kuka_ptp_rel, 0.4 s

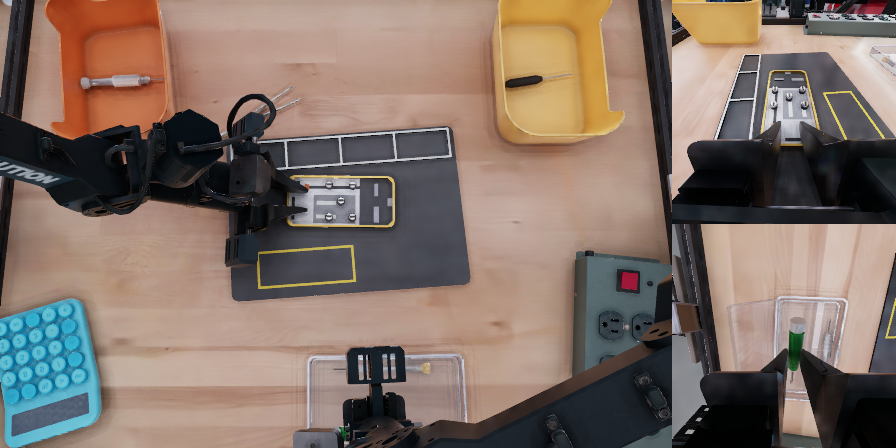R joints 27 135 123 -73 2 25, -214 -35 79, 0 9 -100, 100 3 0, 14. L joints 12 109 32 41 11 8, 55 49 15, -2 -83 -56, -100 2 0, 21. Camera -110 -5 699, 19 1 -98, 0 -100 -1

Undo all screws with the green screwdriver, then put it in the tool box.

R: PTP_REL {A1 0.17, A2 1.12, A3 1.78, A4 -1.39, A5 0.31, A6 0.71}
R: GRIP(0.0)
L: PTP_REL {A1 0.13, A2 0.43, A3 -0.38, A4 2.00, A5 0.24, A6 0.08}
L: GRIP(20.5)
